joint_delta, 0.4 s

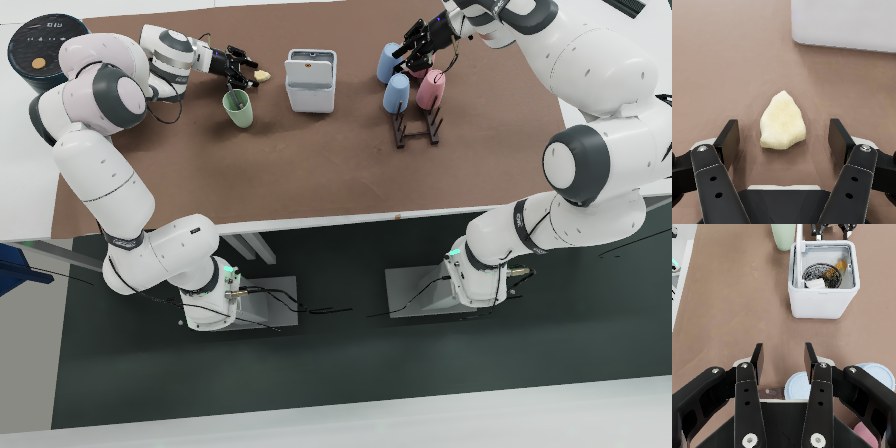R joints 14 -13 -7 -132 50 116 -100, 467 -183 245, -1 71 -71, 100 -6 -7, 43. L joints 20 38 -28 -104 -50 126 125, 636 229 17, 2 -82 -58, -100 -2 0, 73. Camera -221 28 1098, 29 -2 -96, -8 -100 -1

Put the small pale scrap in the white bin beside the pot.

R501509501505501506500501 L500500500500500500500501
